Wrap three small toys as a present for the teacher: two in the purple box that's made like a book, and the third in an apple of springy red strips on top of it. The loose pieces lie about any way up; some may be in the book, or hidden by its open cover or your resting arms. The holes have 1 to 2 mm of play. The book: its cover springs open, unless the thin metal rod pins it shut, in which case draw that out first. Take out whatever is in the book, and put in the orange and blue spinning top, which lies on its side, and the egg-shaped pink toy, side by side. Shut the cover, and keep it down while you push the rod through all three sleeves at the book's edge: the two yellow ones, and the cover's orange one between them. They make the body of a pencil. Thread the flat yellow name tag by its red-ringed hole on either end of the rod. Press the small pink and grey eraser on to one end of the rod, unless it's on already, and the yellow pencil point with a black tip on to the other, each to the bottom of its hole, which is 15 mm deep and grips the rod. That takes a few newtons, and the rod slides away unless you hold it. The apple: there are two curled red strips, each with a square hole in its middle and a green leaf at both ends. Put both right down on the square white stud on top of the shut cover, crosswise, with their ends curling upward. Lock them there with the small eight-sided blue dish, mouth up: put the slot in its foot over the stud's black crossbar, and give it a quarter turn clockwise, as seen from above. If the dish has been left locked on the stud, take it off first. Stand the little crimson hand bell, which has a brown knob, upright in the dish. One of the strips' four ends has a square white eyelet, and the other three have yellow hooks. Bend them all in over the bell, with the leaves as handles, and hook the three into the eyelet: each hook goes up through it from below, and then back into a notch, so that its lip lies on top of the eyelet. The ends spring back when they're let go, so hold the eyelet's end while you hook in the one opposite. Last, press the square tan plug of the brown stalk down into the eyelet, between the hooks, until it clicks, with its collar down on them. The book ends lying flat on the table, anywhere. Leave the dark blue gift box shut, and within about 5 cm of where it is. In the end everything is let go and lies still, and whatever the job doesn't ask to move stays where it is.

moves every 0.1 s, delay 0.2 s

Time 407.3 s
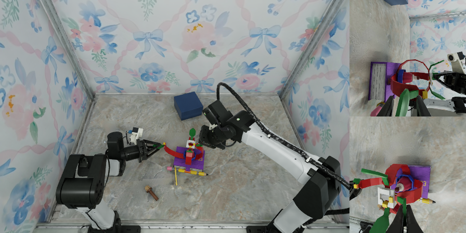C552 R526678355467590527591538485003 L483694361592517534519402498031

L500500500500500500486
hold
hold
hold
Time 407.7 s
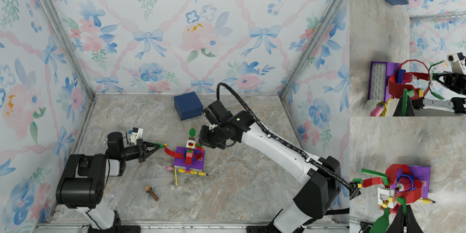C552 R526678355467590527591538485003 L483694361592517534518402499003

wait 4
L505494500503500509498
L509488499504500517498
L514481498505500523498
L515480498505500526498
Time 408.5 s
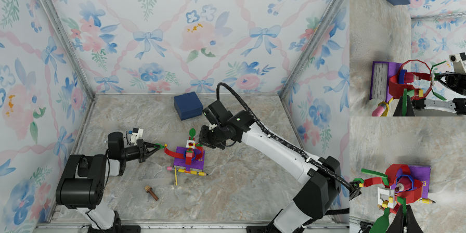C552 R526678355467590527591538485003 L485692361591524534527404498003

L514486498505499528498
L513489498506499529498
L512489497506499530497
L511488497506499530497
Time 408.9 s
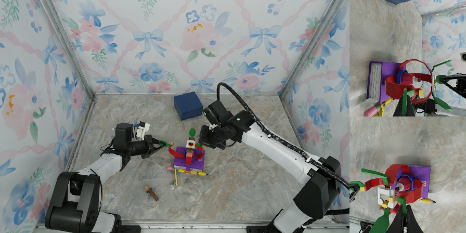C552 R526678355467590527591538485003 L491688360583543535547412495003

L510489497506499528497
L508490497506499525498
L505492497505499521498
L501492498504499515497
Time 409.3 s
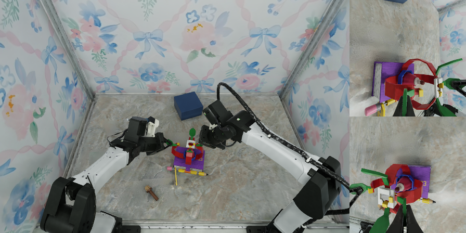C552 R526678355467590527591538485003 L496686359569562537569428491003

L501493499504499512497
L503493499503500511498
L506491499503500511497
L508491499503501512497
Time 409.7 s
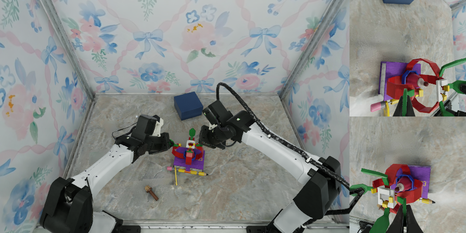C552 R526678355467590527592538486003 L497685359559570539579439490003

L508492499503501512497
L505493499503501508497
L501493499502500505498
L499493500502500503497
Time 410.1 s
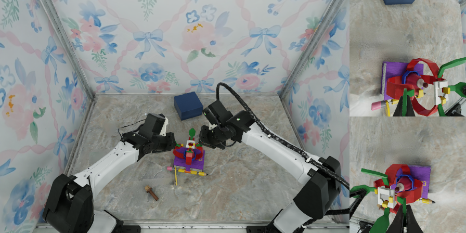C552 R526678355467590527591538486003 L500684358552576540585448489003

L501492500
L502492500
L502492499
L502493500
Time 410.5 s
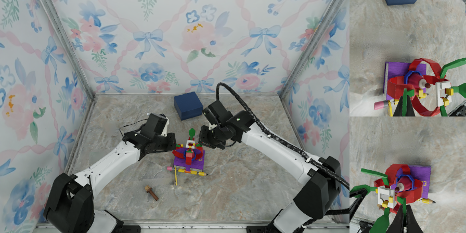C552 R526678355467590527591538486003 L499684358550577541586451488003

L501494500
L501495500
L501496500
L501497500
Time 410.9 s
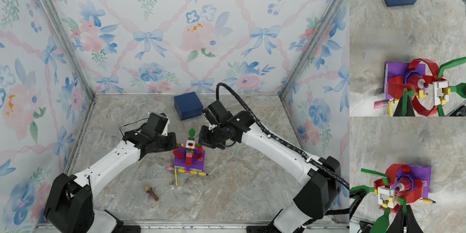C552 R526678355467590527591538486003 L500683358549577541586451488003

L501498500
L500498500
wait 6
L505499499500500495497
L510499498499501491497
L510500498499501491497
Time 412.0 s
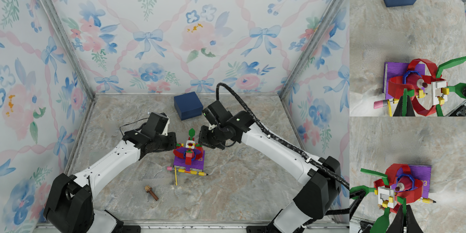C552 R526678355467590527591538486003 L500683358549577541586451488003

L511501498499500493497
L512502498499500495497
L513502498499500496497
L513503498499500497497
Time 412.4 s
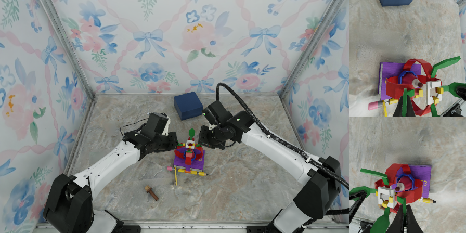C552 R526678355467590527591538485003 L502682358553574541584446488003

L512503498
L513504498
L512504499
L511504499
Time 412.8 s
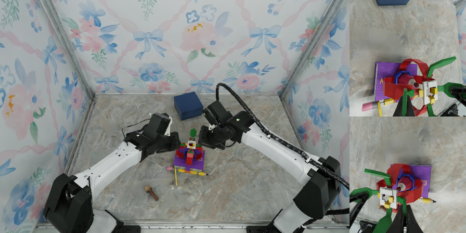C552 R526678355467590527592538486003 L504682357554573542583446488003

L510504499
R498499501 L509504500
R498499501 L509504500498501498497
R498499501 L509504500498501498497
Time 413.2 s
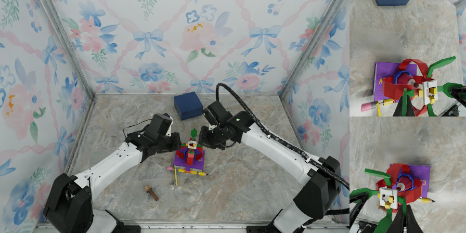C552 R526679355467591527592537486003 L505682357553573542583446488003

R498499501 L508504500499501498497
R498499501 L505502500
hold
hold
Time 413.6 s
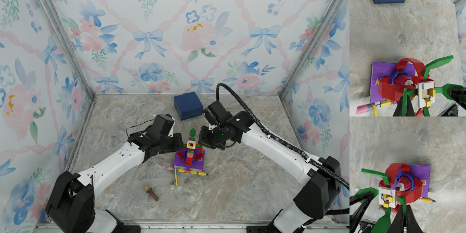C552 R526678355467591527591538485003 L507682357555573541582445487003

L498502500
L498502500
L498502500
L498502500
L498502500
L498502500
L498502500
L498502500
L498502500
L498502500
L498502500
L499502500
L499502499
L499502499
L499502499
hold
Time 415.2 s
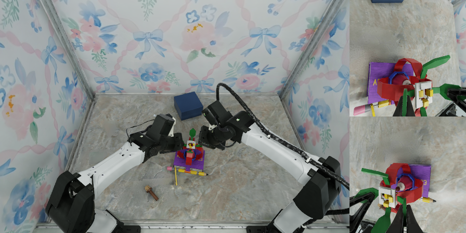C552 R526678355467590527591538485003 L507682357556572541582444487003

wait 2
L500497500499500502497
L500495500499500504497
L500492501499500505497
L500489501499500505497
L501490500499500505497
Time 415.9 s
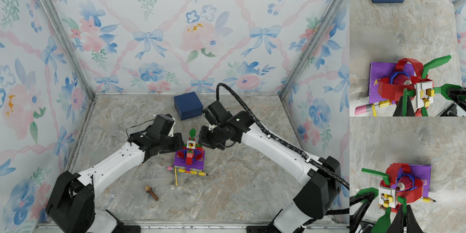C552 R526678355467590527591538485003 L507682357555573541583446487003

L501490499499499504497
L502492499499499503497
L502494499
L500494500499499505497
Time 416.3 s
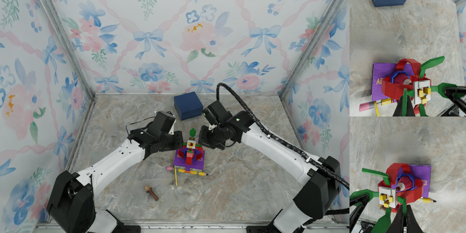C552 R526678355467590527591538485003 L506680357552575541585449486003

L498494500500499508497
L496494500500499510497
L494496500500499511497
L495496500500499508497
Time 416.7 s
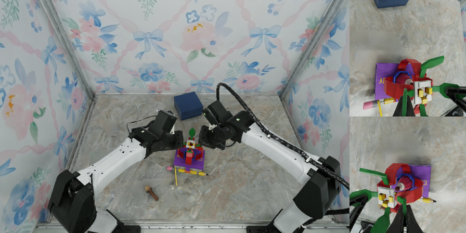C552 R526678355467590527591538484003 L506679358547578542588454486003

L497496500500499505497
L499496499499499503497
L500496499
L500496499
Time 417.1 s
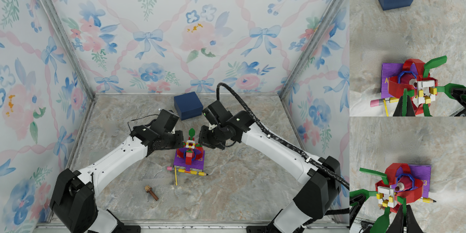C552 R526678355466590527591538484003 L505679358543580542590459486003

L500496499
L500497499
L500498499
hold
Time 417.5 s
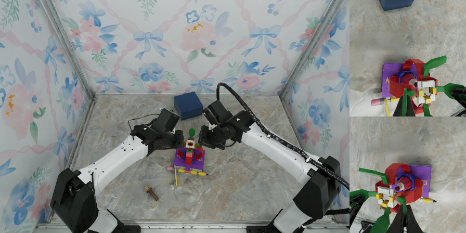C552 R526678355466590527591539484003 L504679358542581542591461486003

hold
hold
hold
R501500500501500499522 L501499499500500499521
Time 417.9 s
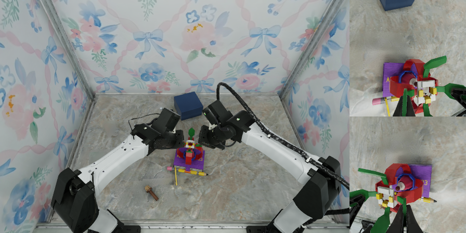C552 R526678355466590526591539485003 L504679358541581542591461486003

R501500500501500499522 L501499500500500499521
R502501500500501500516 L501498501501500499516
R503503496497502500500 L499499503
R503504495496502500500 L498500503
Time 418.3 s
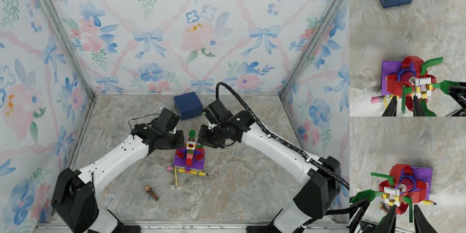C552 R525677357465589529591539488024 L505678357542581540591460486022

R503504495496502500500 L498500503
R503504494496502500500 L498500503
R503503494497502499500 L498500503
R503503495497502499500 L499500502
R503503496 L499500502
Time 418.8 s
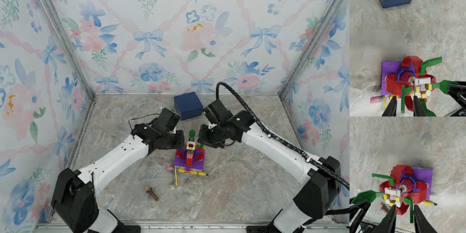C552 R525678356466589529591539487024 L505678357542581541590460486022

R502502497
R501501498 L498501500
L498502499
L498502499
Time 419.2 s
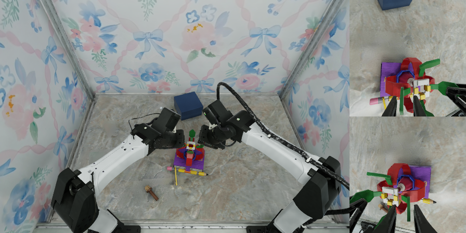C552 R526678355467590527591538485024 L505678358543580542590460486022

hold
hold
hold
hold
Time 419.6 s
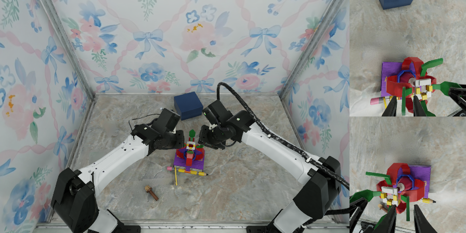C552 R526678355467590527591538484024 L505678357542581542591460486022

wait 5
R503494499 L498495497
R506489499 L496490493
R509483497 L493486490
R509478497 L491484488
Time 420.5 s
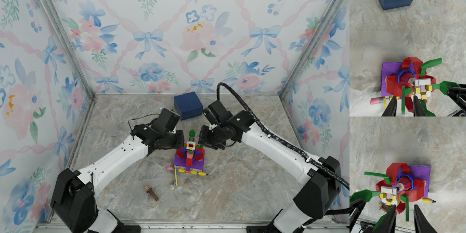C552 R527678355467591527591537484024 L505678357543580542590459486022

R507470499503497502500 L490480486499504505500
R506465502504494503500 L490476484499507508500
R502465505506486504500 L491474482500513512500
R499466507507480505500 L490477479501517515500
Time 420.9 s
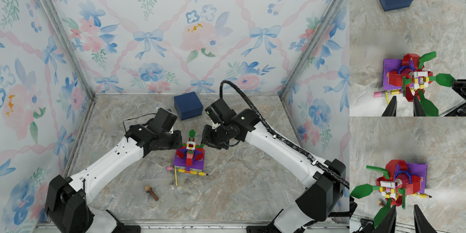C552 R529673354467591527591538485024 L502672354542580542591461484022

R496472508508475506500 L489485476501521518500
R494477508509473506500 L488492475501522520500
R491483508509471506500 L488496476501523521500
R489486509509470506500 L488499477501523521500
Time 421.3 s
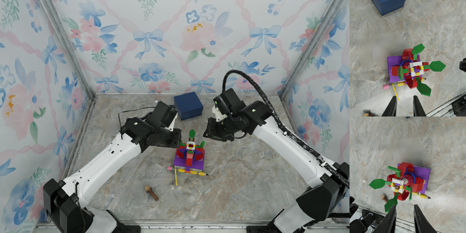C552 R530664356458587527590543505024 L500664350539584539590473466022

R488490511510470507500 L488501478501523521505
R488494512509470507500 L488503479500524520505
R488497511509469507500 L489505480500524520500
R487497512510469508500 L489506481500524520500
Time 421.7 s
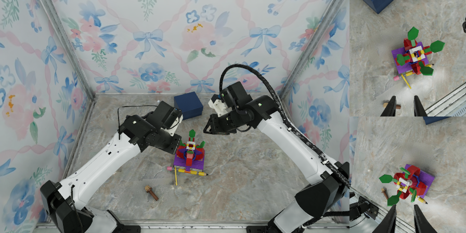C552 R529661358448583522584545530024 L498663344533588534584490446027

R487499511510469509505 L490508481500524520500
R488502510510469509505 L490509481499524520500
R488504510510469509500 L490510481499524520500
R488506509510469509500 L490511482499525519500
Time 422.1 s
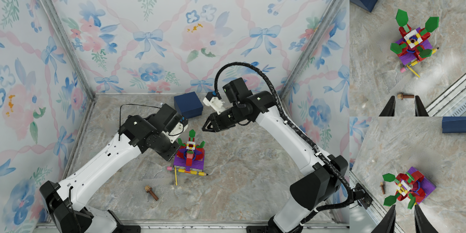C552 R527661362439578513570545555028 L495664338526592530569504428027

R489509508509470510500 L489513482499525519500
R489511508509470510500 L488515482499524519500
R490514508508470510500 L488518481498524519505
R490516507508471510500 L486521480498524520505
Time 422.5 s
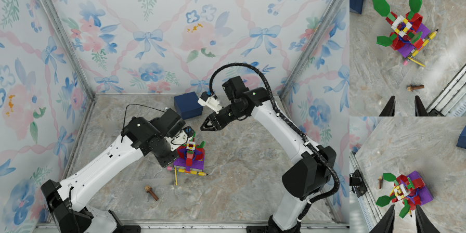C552 R525665365433574503550543575028 L494665334519594527548515414027

R491522506508471510500 L486522480498525519500
R493526504507472510500 L485522480498525519500
R494518502505479508500 L485521480498525518500
R495508500502487507500 L486521480498524518500
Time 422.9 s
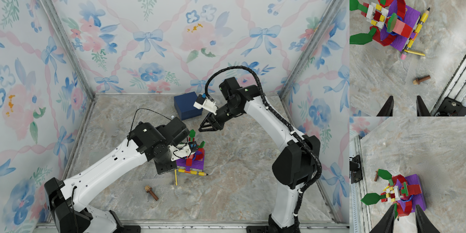C552 R524672368430571491526538589028 L492672329510597524523521405031

R496498498500493506500 L486523481498524518500
R496495499499496506500 L486525481498524518500
R497497499498497505500 L486526482498524517500
R497498499497498504500 L487526484498524516500
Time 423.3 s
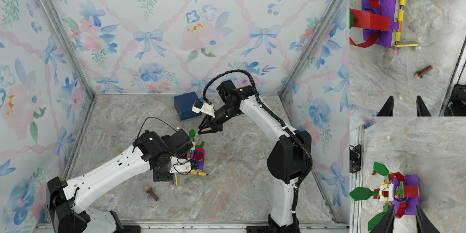C552 R523675369430570487517535592028 L489679324501598522495522403031

R498499499497499503500 L488527485498525515500
R499502500497500502500 L489528485498525516500
R500502499 L490530485498525516500
R500502500 L490531485498524516500
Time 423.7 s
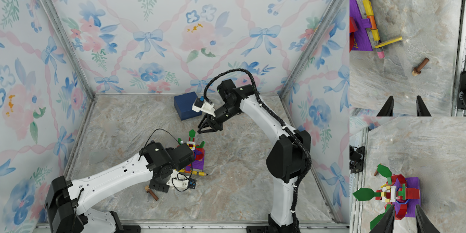C552 R522674369427567485514536592028 L486688319493598521469518407031

R500502499 L490533486497523516500
L490532488497521515500
L491526491497517513500
L492524493497514511500
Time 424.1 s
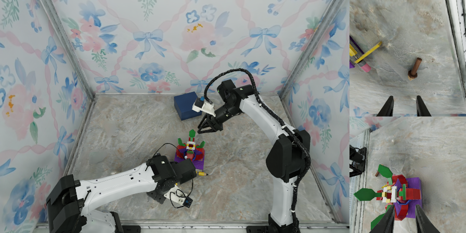C552 R522674368427566484514537592028 L485697314487597523445512417031

L493521493498511510500
L492520493498509510500
L492517493498507510500
L491515494498506509500
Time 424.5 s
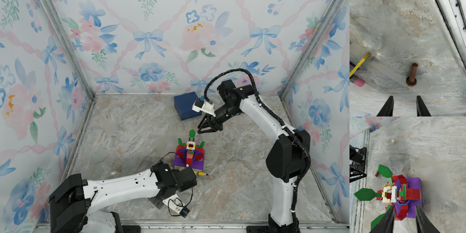C552 R522674368427566484514537592028 L484703313485596524434509425031

L491513495497505509500
L490513494497504509500
L490513494497504510500
L489513493497504510500
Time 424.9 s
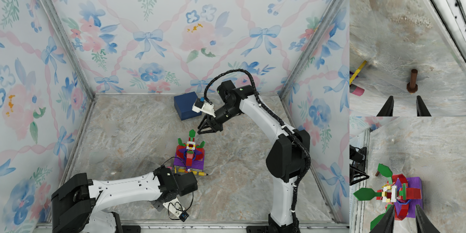C552 R522675368427566484514538592028 L485706312485596525431508428031

L489509494498503509500
L489506495498502508500
L489504495498501507500
L488504495498500508500
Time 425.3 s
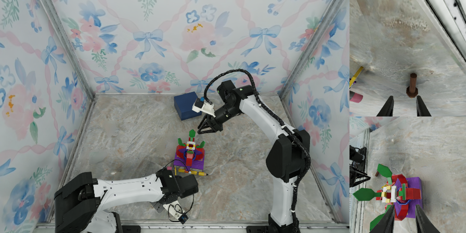C552 R522675368427566484514538592028 L485709312484595525428506431031

L488504495497500508500
L488504495498500508500
L488503495498500507500
L490502496498500506500
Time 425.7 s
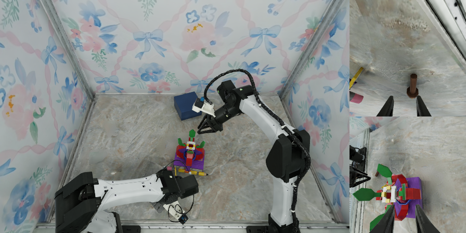C552 R522675368427566484514538592028 L484709312482595525428504431031

L493501497498500504500
L496500499
hold
hold
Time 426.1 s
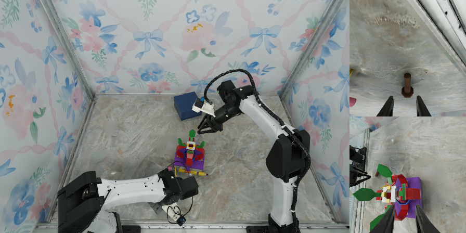C552 R522675368427566484514538592028 L482710311478595524427500431031

hold
hold
hold
hold
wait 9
